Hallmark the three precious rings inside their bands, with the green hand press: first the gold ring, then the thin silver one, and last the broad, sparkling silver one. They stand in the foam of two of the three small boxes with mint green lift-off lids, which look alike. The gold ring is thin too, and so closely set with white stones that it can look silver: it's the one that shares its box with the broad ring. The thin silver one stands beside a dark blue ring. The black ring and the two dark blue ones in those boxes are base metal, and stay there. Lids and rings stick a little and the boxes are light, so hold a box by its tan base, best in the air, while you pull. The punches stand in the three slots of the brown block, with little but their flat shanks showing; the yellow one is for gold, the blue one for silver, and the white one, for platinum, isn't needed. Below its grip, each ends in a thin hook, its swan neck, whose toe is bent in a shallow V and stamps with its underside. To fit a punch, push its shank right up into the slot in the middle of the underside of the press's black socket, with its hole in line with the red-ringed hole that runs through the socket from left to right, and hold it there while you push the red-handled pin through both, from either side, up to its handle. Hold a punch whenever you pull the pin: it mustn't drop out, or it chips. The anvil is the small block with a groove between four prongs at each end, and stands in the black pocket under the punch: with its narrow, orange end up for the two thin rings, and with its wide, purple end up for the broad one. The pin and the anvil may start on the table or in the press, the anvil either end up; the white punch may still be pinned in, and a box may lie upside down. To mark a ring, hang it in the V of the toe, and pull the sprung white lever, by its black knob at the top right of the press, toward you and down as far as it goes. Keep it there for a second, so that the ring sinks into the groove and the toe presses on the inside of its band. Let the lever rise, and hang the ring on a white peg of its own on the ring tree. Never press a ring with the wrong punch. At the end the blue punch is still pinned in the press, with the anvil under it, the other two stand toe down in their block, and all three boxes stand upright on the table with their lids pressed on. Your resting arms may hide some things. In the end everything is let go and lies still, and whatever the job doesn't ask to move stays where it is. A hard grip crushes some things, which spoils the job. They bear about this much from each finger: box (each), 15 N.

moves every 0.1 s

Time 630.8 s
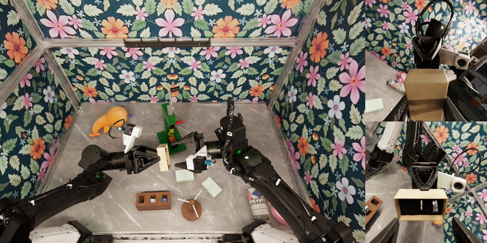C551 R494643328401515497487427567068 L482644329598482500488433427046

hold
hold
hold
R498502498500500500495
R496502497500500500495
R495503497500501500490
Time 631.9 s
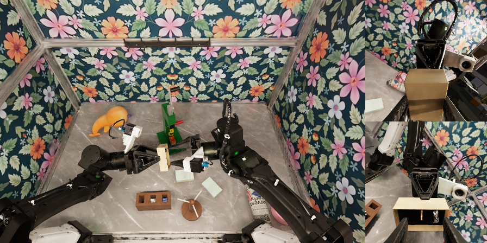C551 R491642326401514495486426566043 L482644329598482500488433427046

R499509501498503498490
R500509501498503498490
R500508500499502499490
R500508500499502499490
R500507500499501499490
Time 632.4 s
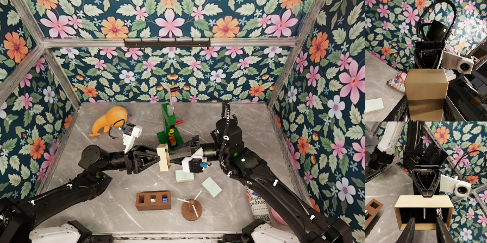C551 R491644326401515496486427567027 L482644329598482500488433427046

R501502500500501499490
R501500500500501500490
R501499499500500500491
R501500499500500500495
hold
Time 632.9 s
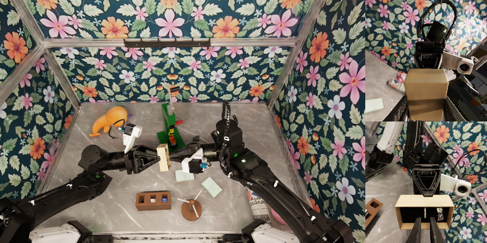C551 R491644326401515497487427567011 L482644329598482500488433427046

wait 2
R497501500
R495502499
R493502500
R492502501
R494501503
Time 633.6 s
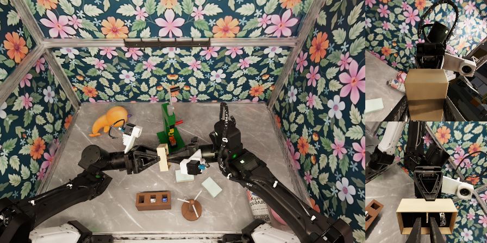C551 R490644325401516497486427567011 L482644329598482500488433427046

R495502504
R497503505
R497503504
R497503504
R497503503
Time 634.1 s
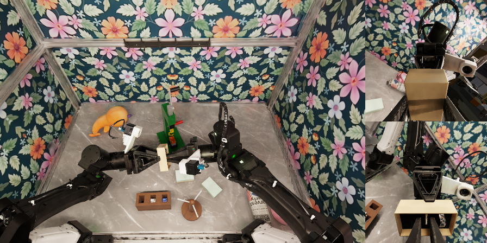C551 R489644325401515497487427567011 L482644329598482500488433427046

R498502503
hold
hold
hold
R500500500500500500495
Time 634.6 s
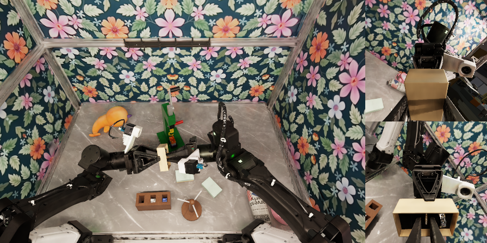C551 R489645326401516497487427568009 L482644329598482500488433427046

R500500500500500500495
R500500500500500500495
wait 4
R500500500500500500505
hold
hold
hold
R506499500
R512498500
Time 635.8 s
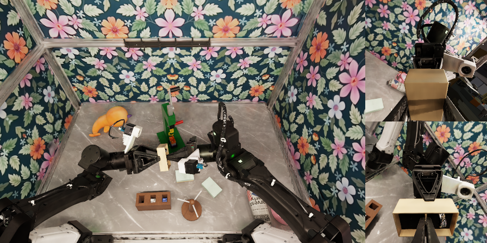C551 R489645326401515497487428568002 L482644329598482500488433427046

R517498498
R521498496500498499500
R527496497500499500500
R530494497500499500500
R528493509499506501500
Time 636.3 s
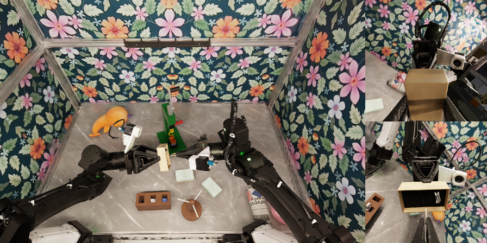C551 R498645329401516501489429570002 L482644329598482500488433427046

R523494519497512502500
R517506532493520503500
R514518544488528504500
R508531552484533506500
R505533559482537508500
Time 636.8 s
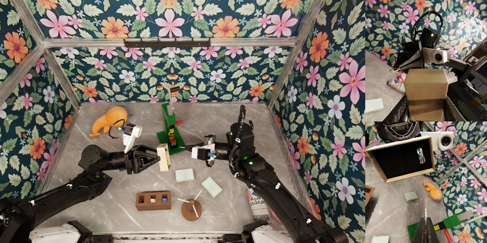C551 R503654341405517526511440580002 L482644329598482500488433427046

R500535561482539511500
R497535561482540513500
R498535559483541516500
R501533559484543519500
R506535557485545521500
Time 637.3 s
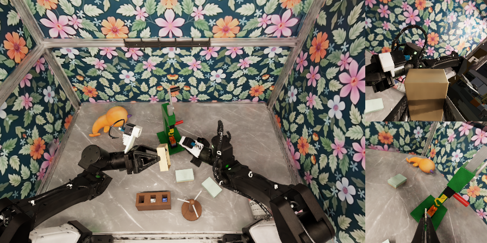C551 R499676358421524556547466582002 L482644329598482500488433427046

R508534556486546522500
R508534554489545522500
R506534553491543522500
R499522551496536519500
R492508550500529517500
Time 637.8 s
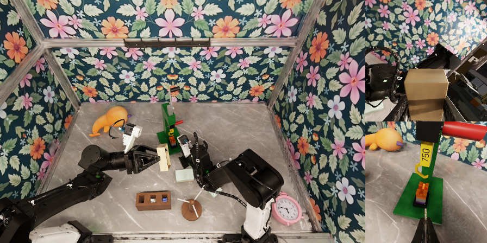C551 R497704373452535580584492554002 L482644329598482500488433427046

R488488546505520514500
R486480541507513511500
R492480528507508508500
R496484517505505505500
R499489508504503503500
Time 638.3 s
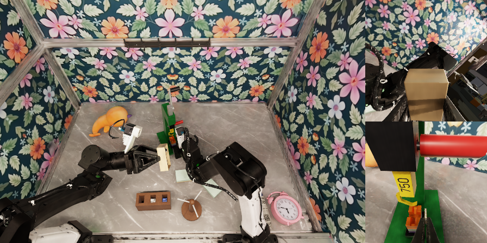C551 R493703385462529588592501539002 L482644329598482500488433427046

R499490507504502502500
R498490507504502502500
R498490507504501502500
R498491506503501502500
R498493504
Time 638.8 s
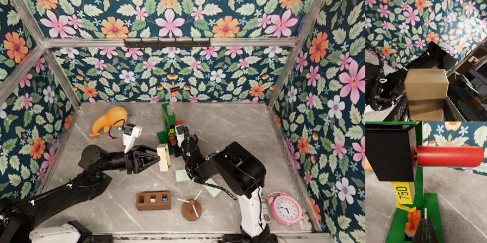C551 R492701387463526589592501538002 L482644329598482500488433427046

R499496502
hold
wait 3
R497500500
R494499500
R492499499500501500500
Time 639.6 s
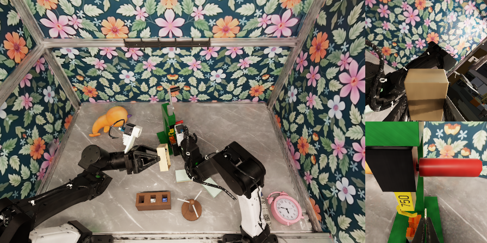C551 R492700388463524590593501538002 L482644329598482500488433427046

R493500498
R496503498
R500504499
R502504500
R502504500
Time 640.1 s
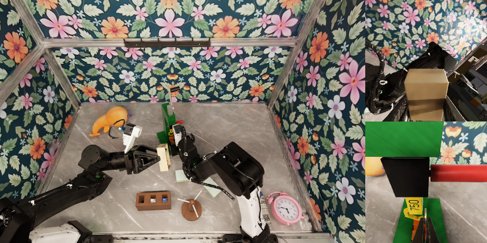C551 R490699387464523590593501537002 L482644329598482500488433427046

R501504500
R501504500
R501504500
R501504500
R501503500
hold
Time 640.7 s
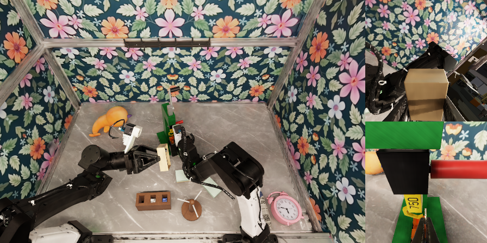C551 R490700387464525590593501537002 L482644329598482500488433427046

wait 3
R499499500
R497499499
R496500498
R494500497
R494501497
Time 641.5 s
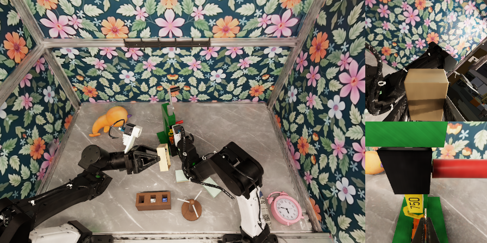C551 R489700387464525590593501536002 L482644329598482500488433427046

R495500498
R497500498
R498500498
R498500498
R498500498
R498500498
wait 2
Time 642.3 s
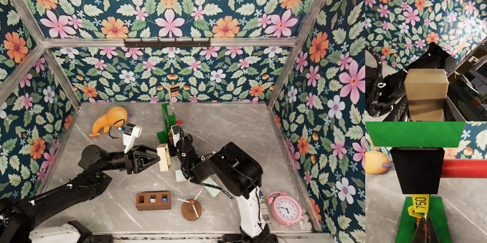C551 R488700387464525590593501537002 L482644329598482500488433427046

hold
R498501499
R495502498
R495502498
R496502499
hold
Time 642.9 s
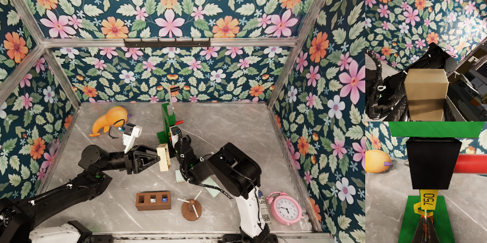C551 R487701386464525590593501537002 L482644329598482500488433427046

hold
hold
hold
R501501501
R502504501
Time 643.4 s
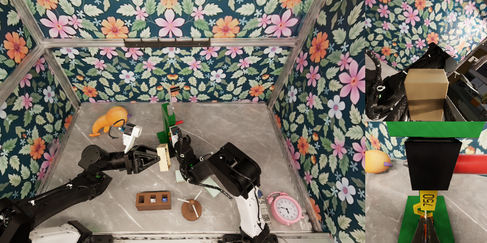C551 R487701386464525590593501537002 L482644329598482500488433427046

R502503501
R501502501
hold
hold
hold
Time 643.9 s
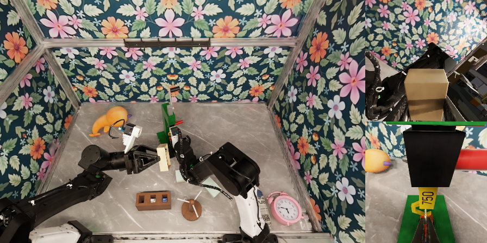C551 R487702386464525590593501537002 L482644329598482500488433427046

hold
hold
hold
R501500500500500500514
R501500500500500500509
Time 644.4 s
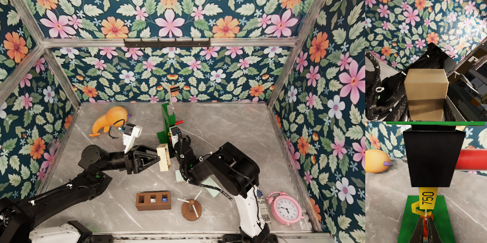C551 R487702386464525590593501537009 L482644329598482500488433427046

R501500499500500500505
hold
hold
hold
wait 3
R502499494
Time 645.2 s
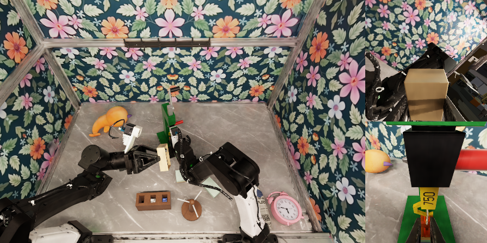C551 R487702386464525590593501537011 L482644329598482500488433427046

R504497489
R508497482498500499500
R509492478499499499500
R512497472492497494500
R516509469485495488500
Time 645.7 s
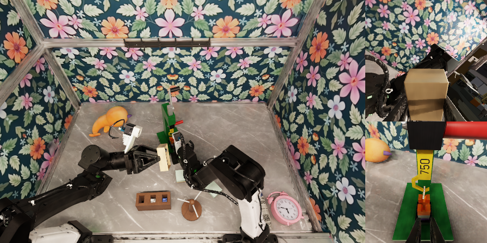C551 R491705379464530588593499538011 L482644329598482500488433427046

R525518466478494483500
R534525463473493479500
R541527461469493476500
R547528460467494475500
R547526455465493474500
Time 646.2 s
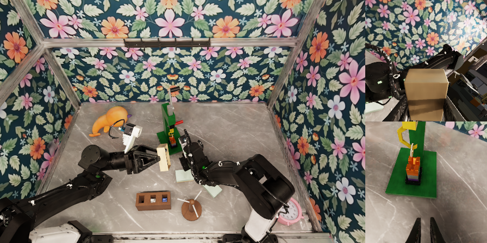C551 R502709369469559575590492543011 L482644329598482500488433427046

R544521452465492475500
R541511448464491477500
R541505443464491478500
R540500439463491480500
R540497435463490482500
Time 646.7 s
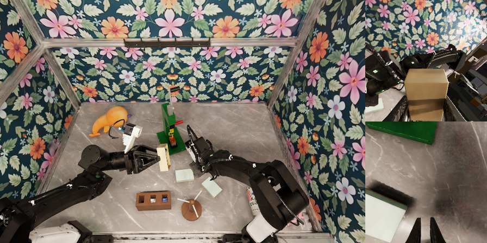C551 R518713353486591540583489554011 L482644329598482500488433427046

R538498435464491485500
R535499436466492487500
R528500445472493490500
R522500454477495493500
R514497469484496496500
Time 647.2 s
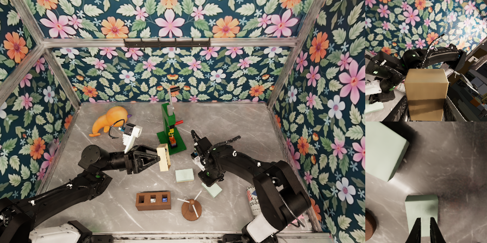C551 R528715337498600509579496561011 L482644329598482500488433427046

R509495479489497498500
R505495485493497498500
R504494489494498499500
R503494490495498499500
R503494491495498499500
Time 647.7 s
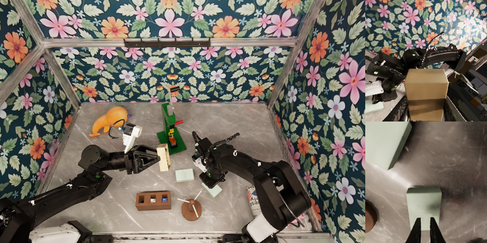C551 R529714334499600504578498563011 L482644329598482500488433427046

R502495492496499499500
R502496494
R502497496
R501498498
hold
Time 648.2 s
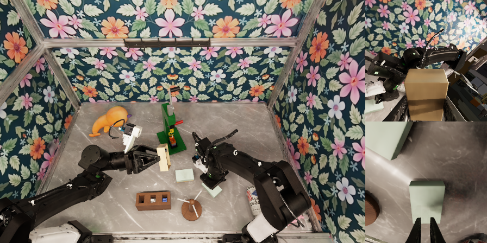C551 R530714332500600501577500563011 L482644329598482500488433427046

R499499501
hold
hold
hold
hold
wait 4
